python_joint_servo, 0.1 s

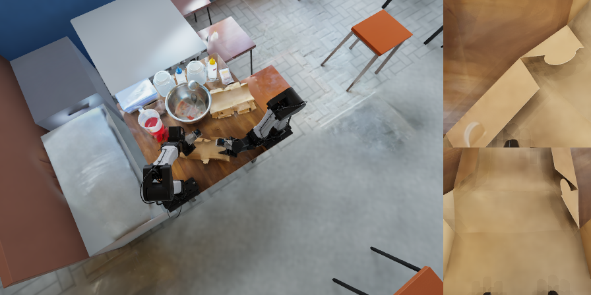R joints 89 91 17 29 27 24, 83 -1 16, 47 62 -63, 80 -60 -1, 40. L joints -32 79 29 -17 21 49, 192 117 27, 12 -50 -86, -99 -10 -8, 0. Camera -205 188 1128, 25 -17 -95, -55 -84 0
right.servo_j([1.549, 1.587, 0.300, 0.503, 0.470, 0.424])
right.gripper.move(0.040)
left.servo_j([-0.559, 1.372, 0.510, -0.303, 0.369, 0.854])
left.gripper.move(0.000)

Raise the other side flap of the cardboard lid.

right.servo_j([1.548, 1.590, 0.297, 0.481, 0.460, 0.419])
left.servo_j([-0.553, 1.388, 0.480, -0.256, 0.408, 0.806])
